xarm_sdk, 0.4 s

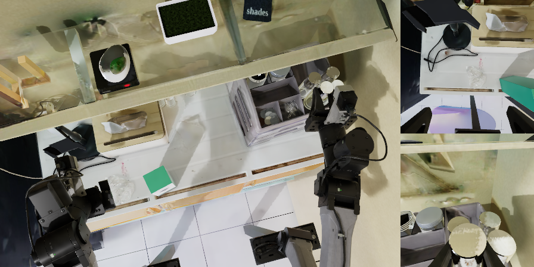R 360 -338 309, 97 -18 -18, -19 -98 -2, 32. L 271 268 260, 45 2 -89, 3 -100 0, 92. Camera 161 15 1096, 21 -5 -98, -24 -97 0
right.set_servo_cartesian([359.5, -337.5, 309.4, -172.8, -79.4, -17.7])
right.set_gripper_position(293)
left.set_servo_cartesian([271.3, 268.4, 259.8, -179.8, -26.5, 1.7])
left.set_gripper_position(850)

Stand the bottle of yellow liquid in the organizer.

right.set_servo_cartesian([356.8, -337.0, 292.9, -176.2, -82.1, -15.8])
right.set_gripper_position(187)
left.set_servo_cartesian([271.2, 268.2, 260.0, -179.8, -26.6, 1.6])
